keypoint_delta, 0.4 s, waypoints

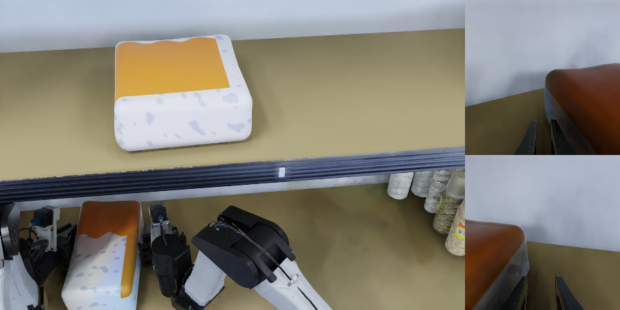R -181 827 821, -32 5 95, 95 1 32, 30. L -367 821 805, 30 6 95, 95 -3 -30, 16. Camera 868, 0 61 80, 100 1 0

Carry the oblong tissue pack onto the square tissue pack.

R494503497489503495497502501 L508508504504504498513504497
